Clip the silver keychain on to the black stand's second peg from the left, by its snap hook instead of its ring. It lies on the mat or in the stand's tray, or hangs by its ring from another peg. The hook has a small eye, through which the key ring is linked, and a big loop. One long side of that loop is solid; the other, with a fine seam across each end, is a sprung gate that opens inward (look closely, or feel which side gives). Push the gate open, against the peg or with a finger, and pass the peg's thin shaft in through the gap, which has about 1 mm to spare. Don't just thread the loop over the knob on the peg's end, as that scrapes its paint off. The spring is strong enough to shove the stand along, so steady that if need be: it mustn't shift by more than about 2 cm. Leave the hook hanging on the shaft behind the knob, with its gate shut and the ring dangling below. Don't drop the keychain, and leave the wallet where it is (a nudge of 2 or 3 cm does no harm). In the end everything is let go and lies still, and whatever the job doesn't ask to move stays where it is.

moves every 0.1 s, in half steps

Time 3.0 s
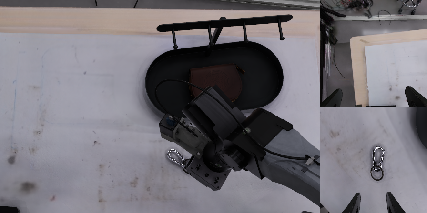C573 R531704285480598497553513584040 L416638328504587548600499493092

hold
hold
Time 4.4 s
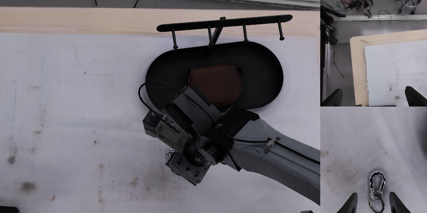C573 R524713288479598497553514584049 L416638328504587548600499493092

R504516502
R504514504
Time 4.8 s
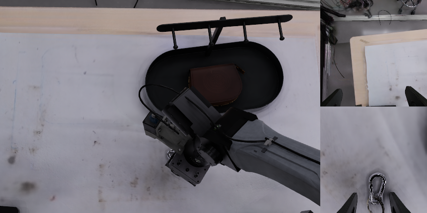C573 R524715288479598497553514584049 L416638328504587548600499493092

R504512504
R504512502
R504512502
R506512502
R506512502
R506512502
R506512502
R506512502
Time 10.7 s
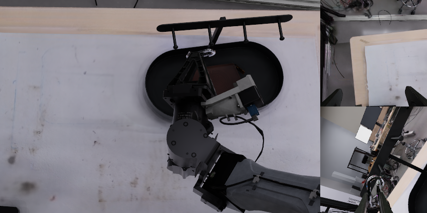C573 R526668327512505599544589490018 L416638328504587548600499493092

R500494500
hold
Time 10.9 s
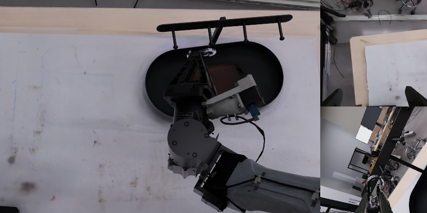C573 R527667327512505599544589490018 L416638328504587548600499493092

hold
hold
R501498508500502504490
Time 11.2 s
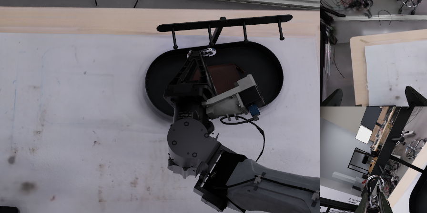C573 R527667327512505599544589490018 L416638328504587548600499493092

R501494516501504508490
R502492524501508518490
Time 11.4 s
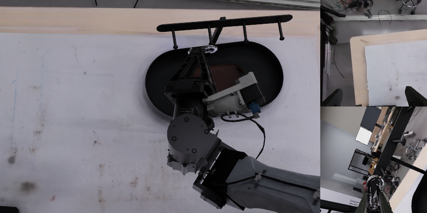C573 R527666328514505599542590490018 L416638328504587548600499493092

R502494530500510524490
R502498530498512528490
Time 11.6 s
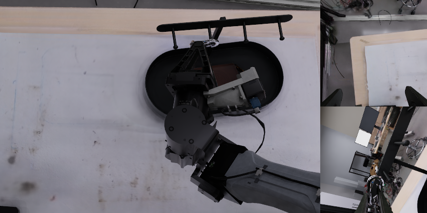C573 R527665330516506599537592489018 L416638328504587548600499493092

R500504528498514530490
R499508518500510524490
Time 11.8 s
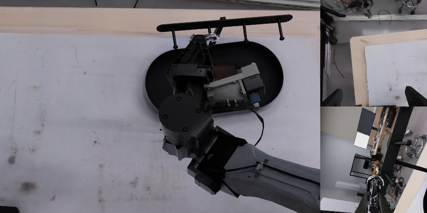C573 R527664333520508598529595486018 L416638328504587548600499493092

R499512516501508520490
R501516516499506512490
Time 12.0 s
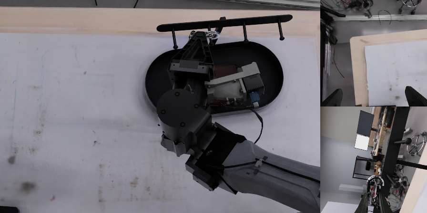C573 R528663334521508597524596487018 L416638328504587548600499493092

R501516518499506508490
R503518516498504504490
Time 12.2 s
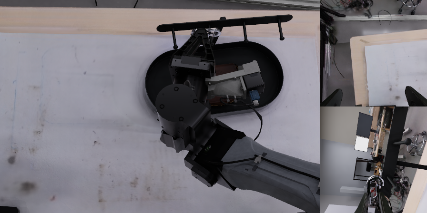C573 R528663335522509597520597487018 L416638328504587548600499493092

R503522516
R501522512
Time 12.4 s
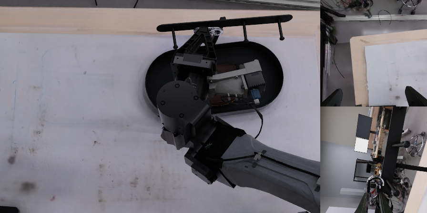C573 R529664336524509597519597486018 L416638328504587548600499493092

R497520508
R492516505
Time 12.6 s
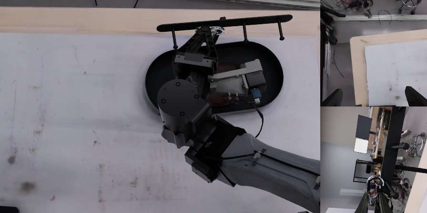C573 R530664337525509596519597486018 L416638328504587548600499493092

R490516503
R490516503
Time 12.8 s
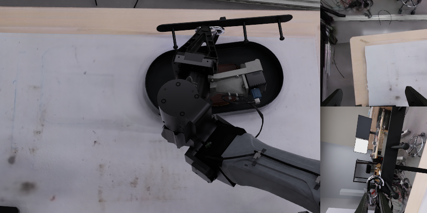C573 R530664337525509596519597486018 L416638328504587548600499493092

R490518503
R492514503
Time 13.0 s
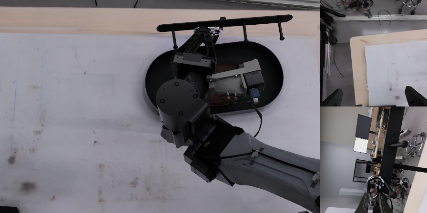C573 R529665337524510597520597486018 L416638328504587548600499493092

R494510500
R498504500
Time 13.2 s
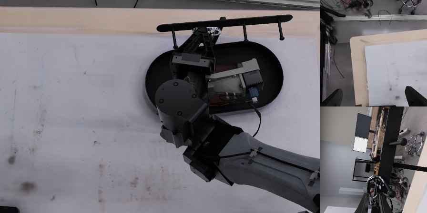C573 R529666337523510597520597485018 L416638328504587548600499493092

hold
hold
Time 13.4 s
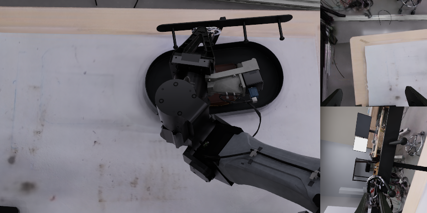C573 R529666337523510597520597485018 L416638328504587548600499493092

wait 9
R502508500
R502514500500504500490
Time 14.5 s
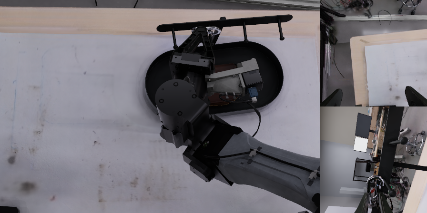C573 R528666338523510597519597486018 L416638328504587548600499493092

R504520498
R508520497
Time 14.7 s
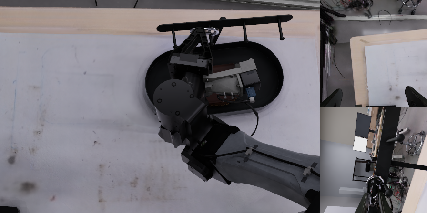C573 R528667338523510597519597486018 L416638328504587548600499493092

R510514495
R510516493
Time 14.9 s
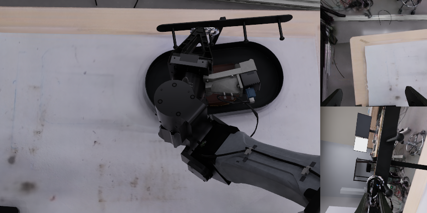C573 R528667338523509597518597486018 L416638328504587548600499493092

R510516493
R510516493496504496490
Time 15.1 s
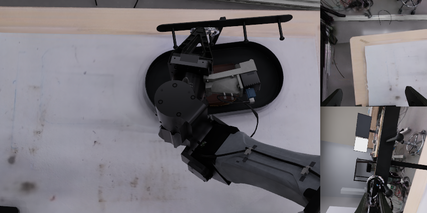C573 R528667338523509597518597487018 L416638328504587548600499493092

R510518495496504496490
R510516495496504496490
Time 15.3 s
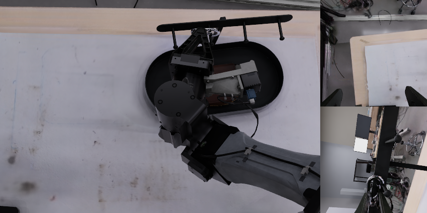C573 R529668338524509597518597486018 L416638328504587548600499493092

R506516496
R504510496
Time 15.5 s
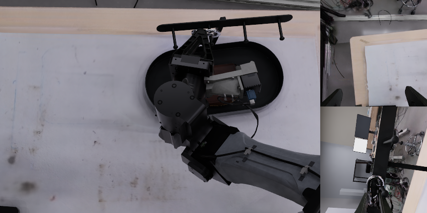C573 R529668338524509597518597486018 L416638328504587548600499493092

R504510496
R504510498
R504510498
R504510496
R504510496
R504510498
R504510498
R504510498
R504510496
R504510496
R504510498
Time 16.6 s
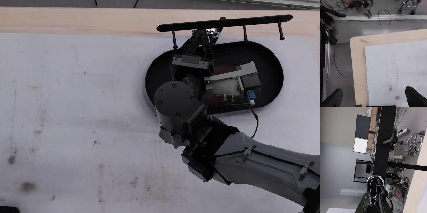C573 R529668338524509597517597486018 L416638328504587548600499493092

R504510498
R506514496
R508518495
R508524495
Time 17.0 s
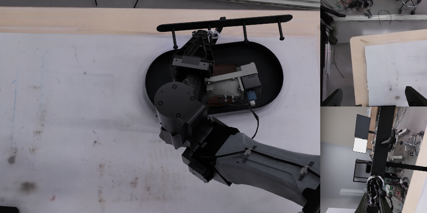C573 R529669337524510597518597486018 L416638328504587548600499493092

R508526497
R506528498
